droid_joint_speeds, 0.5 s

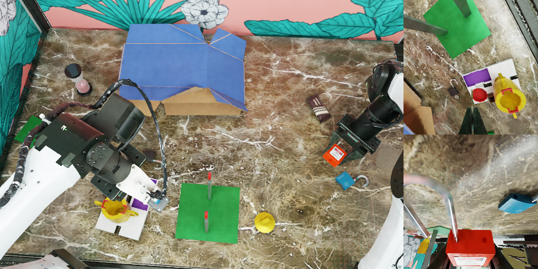R joints -7 125 97 -86 -21 28, 323 -288 74, -35 41 -85, -67 -74 -8, 39. L joints -29 76 70 -76 9 95, 197 167 182, 3 -20 -98, -82 55 -14, 2. Camera -3 3 873, 41 5 -91, 6 -100 -2

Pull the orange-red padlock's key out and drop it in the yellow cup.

[-0.38, -0.19, -0.27, 0.41, 0.56, -0.86, 0.74, 0.07, -0.17, -0.16, -0.06, -0.17, 0.19, 1.00]
